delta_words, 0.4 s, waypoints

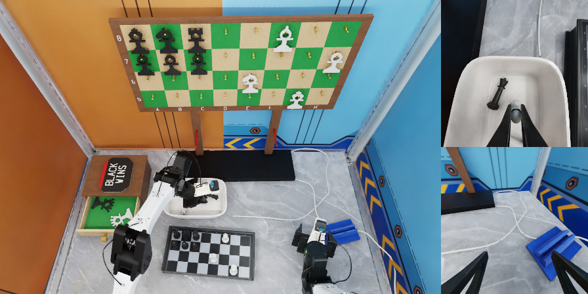R 324 1049 362, 30 39 87, 95 -6 -30, 94. L -71 1066 491, 55 83 7, 7 5 -100, 15. Camera 1129, -1 82 57, 100 1 0

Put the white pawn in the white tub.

R right 0 L left 2 down 20 near 4 tipnear 3 cw 1 close 4
